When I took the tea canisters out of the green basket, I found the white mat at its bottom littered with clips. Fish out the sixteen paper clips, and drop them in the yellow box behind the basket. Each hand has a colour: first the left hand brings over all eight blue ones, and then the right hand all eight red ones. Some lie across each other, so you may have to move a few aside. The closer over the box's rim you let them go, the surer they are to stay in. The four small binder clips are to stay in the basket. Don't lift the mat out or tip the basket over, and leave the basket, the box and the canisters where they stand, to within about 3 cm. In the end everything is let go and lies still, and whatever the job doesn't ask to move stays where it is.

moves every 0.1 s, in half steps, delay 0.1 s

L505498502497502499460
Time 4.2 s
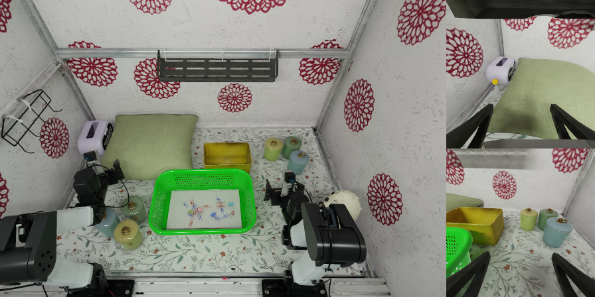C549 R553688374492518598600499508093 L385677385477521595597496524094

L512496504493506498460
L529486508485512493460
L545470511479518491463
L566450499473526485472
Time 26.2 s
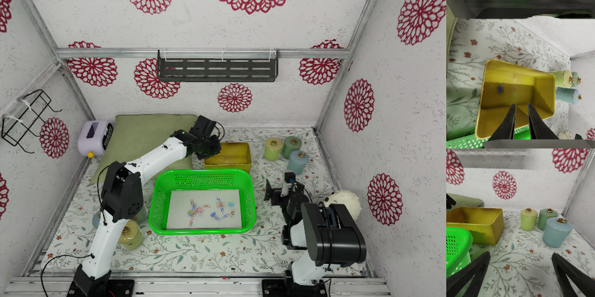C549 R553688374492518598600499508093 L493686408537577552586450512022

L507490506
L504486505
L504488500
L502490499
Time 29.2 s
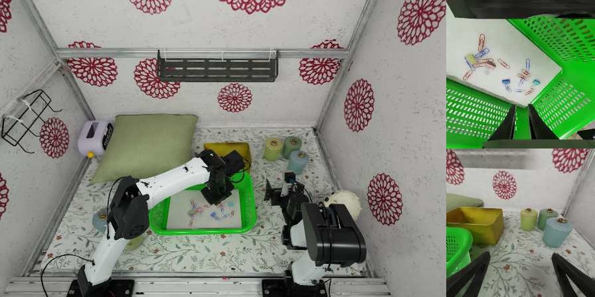C549 R553688374492518598600499508093 L494701348502600503580497560022

L495564476496486501500
L507522497502490493500
L503512497500492496500
L495508491497494499500
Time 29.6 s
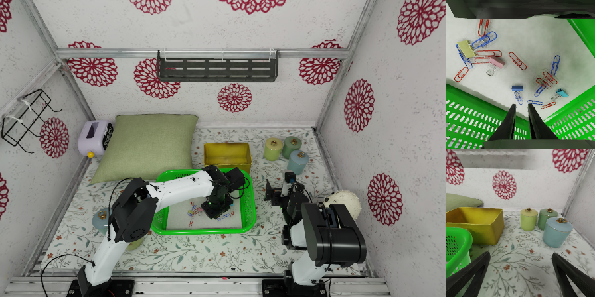C549 R553688374492518598600499508093 L494709347502600503578496563022

L489504489494494502500
L486504486495496504500
L486504484493496505500
L486504484493496505500
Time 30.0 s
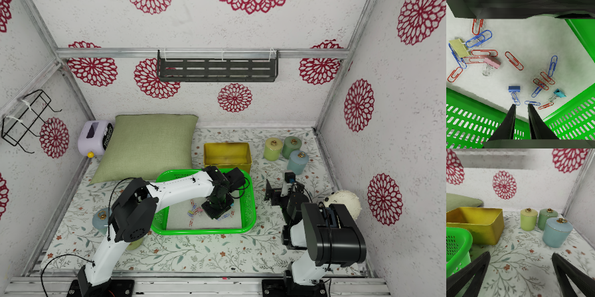C549 R553688374492518598600499508093 L494710347502600503577496564022

L489500489494496502500
L492496490
L495494493
L497492497
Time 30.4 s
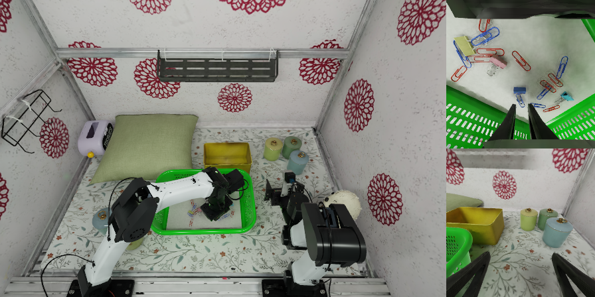C549 R553688374492518598600499508093 L493710345501600501576499565022

L500492500
L500492500
L501492502
L503494501
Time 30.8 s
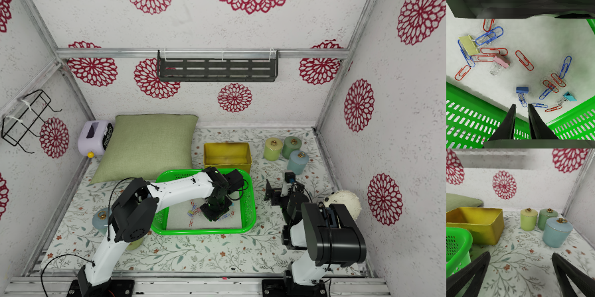C549 R553688374492518598600499508093 L493710345501600501576499565022

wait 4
L497516503499502503500
L493530505498502505500
L493540503495502508500
L490552502493502511500
L487560500492502514500
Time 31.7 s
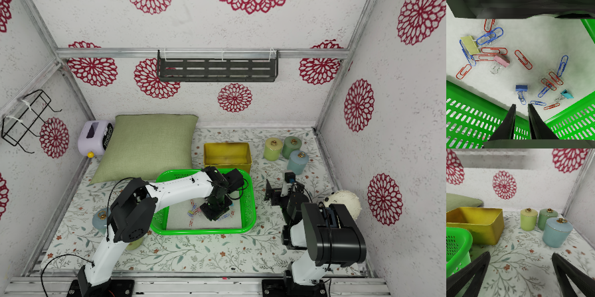C549 R553688374492518598600499508093 L493710345501600501576499565022

L487566499490502514500
L487556500492502512500
L490544502495502508500
L490542502495502508478
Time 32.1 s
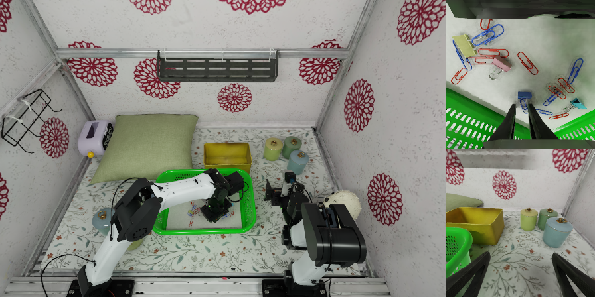C549 R553688374492518598600499508093 L492713344498600499576502565022

L490542502495502508478
L490542502495502508492
L489542500495500508495
L489542500495500508495
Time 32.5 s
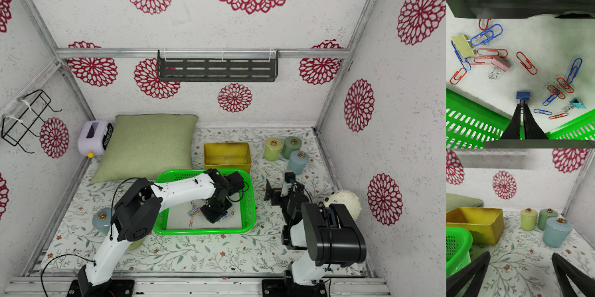C549 R553688374492518598600499508093 L493713345499600499576502565006

L489542500495500508495
L489542500495500508495
L489540500495500508495
L489540500495500508495
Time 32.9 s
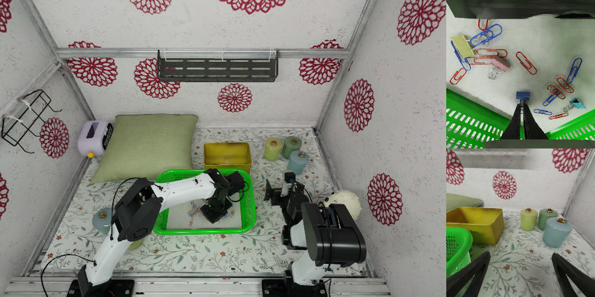C549 R553688374492518598600499508093 L493713345498600499576502565006

L489540500495500508495
L489542500496500508495
L495514504501500502495
L501486508505500496495
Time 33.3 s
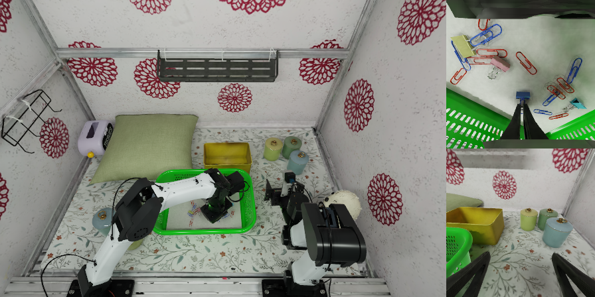C549 R553688374492518598600499508093 L493713345498600498576503565006

L502462510505500496495
L504438511505500496495
L503392526506500493495
L507354542509500490495
L503350576518510480495
L493366595524522478495
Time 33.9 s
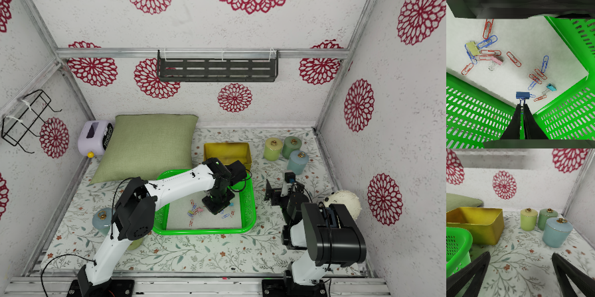C549 R553688374492518598600499508093 L497696352506600504576493564006

L484404617534536477495
L492416638546546474495
L500418649559554474495
L508402659572556469495
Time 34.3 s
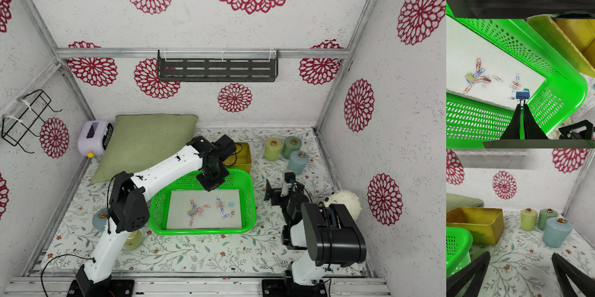C549 R553688374492518598600499508093 L492688373517597518585476547006

L517404671581556472495
L519412677587554476495
L523442664582546484495
L526470648574540492495
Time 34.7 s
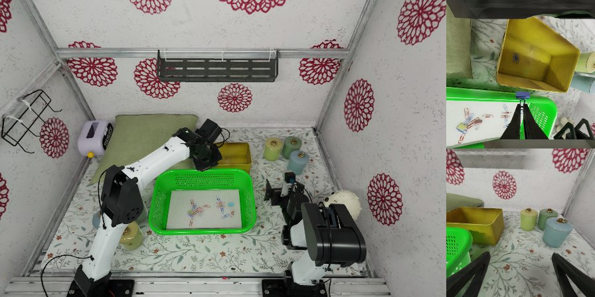C549 R553688374492518598600499508093 L490684394530587538589460520006

L527486612558530495495
L525502585544522498495
L520502554530514500514
L517490539523508498514
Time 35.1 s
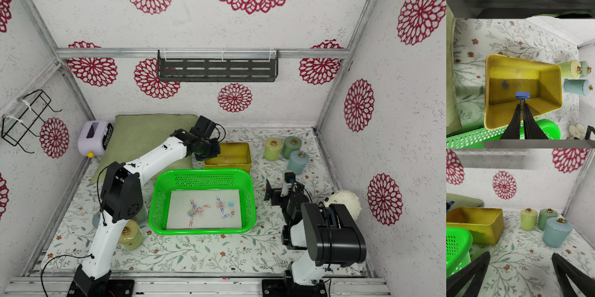C549 R553688374492518598600499508093 L492686405536580548591458501008

L512478532519504495512
L511476528517502494500
L510478526515500494500
L507480525513500495500
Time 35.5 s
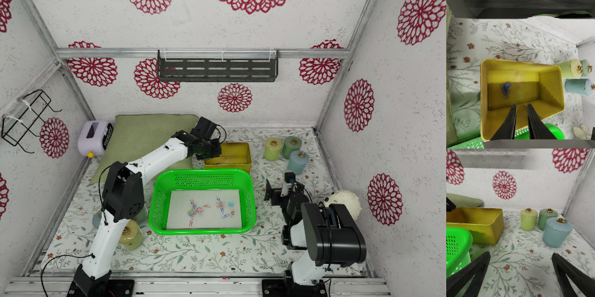C549 R553688374492518598600499508093 L493686407537578550591458498019

L506482521511498496500
L504486516507498497500
L502490512506498498500
L503494507
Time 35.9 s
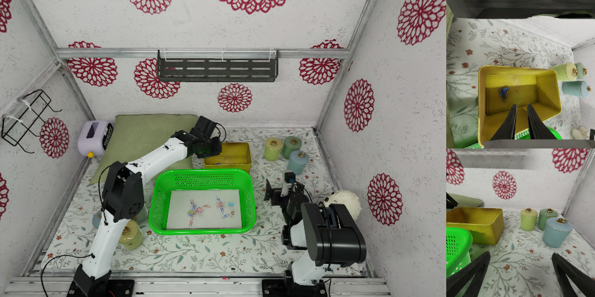C549 R553688374492518598600499508093 L493684409538575553590457497019

L501496504
L501496502
L500496500
L500496500
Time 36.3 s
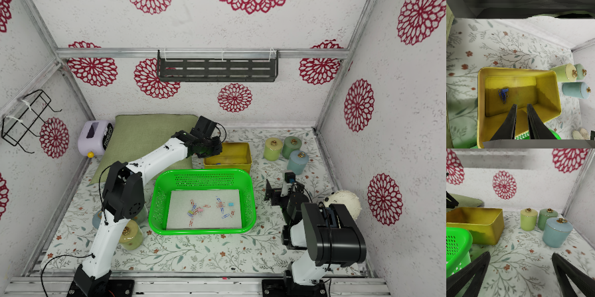C549 R553688374492518598600499508093 L494684409538575554590457497019

L500496500
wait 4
L502488489499506503500
L505478479500510506500
L513458438502530516500
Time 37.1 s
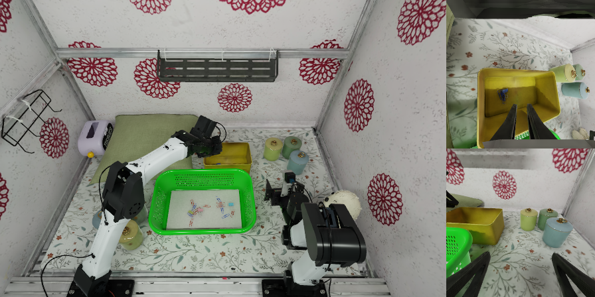C549 R553688374492518598600499508093 L494683409539575554590457495019

L519446397502550529500
L526454358504572539500
L539456330507588542500
L541494324507596542500
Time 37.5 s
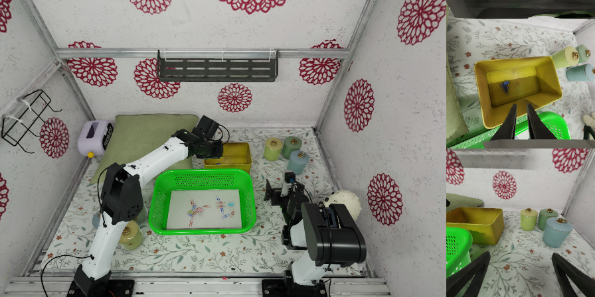C549 R553688374492518598600499508093 L497680396538580546592472471019

L536538335505598543500
L525570343505596541500
L516582349506594538500
L510572351507592530500
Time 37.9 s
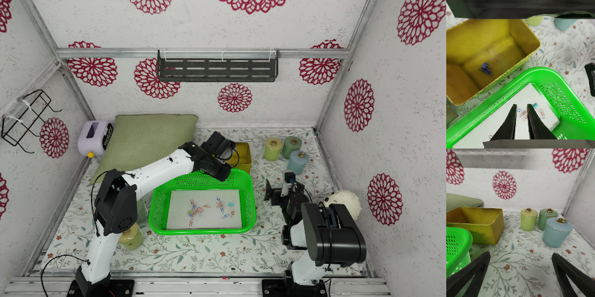C549 R553688374492518598600499508093 L501692373535589528573492432019

L517550357510592520500
L522548381511572507500
L523556402509552501500
L519546437507530495500
